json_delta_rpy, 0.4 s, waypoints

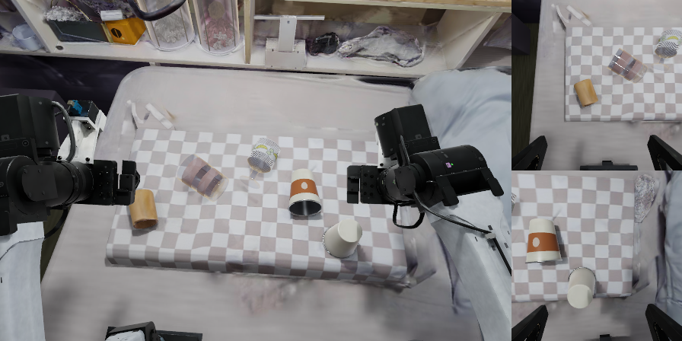R 315 -195 238, 33 -8 -94, -1 -100 9, 95. L 270 293 314, 47 0 -88, 0 -100 0, 95. Camera 52 27 816, 44 3 -90, 6 -100 0

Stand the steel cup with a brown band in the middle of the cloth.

{"right": {"position": {"x": -0.4, "y": 140.0, "z": -99.3}, "rotation": {"roll": -13.3, "pitch": -2.0, "yaw": 6.5}}}
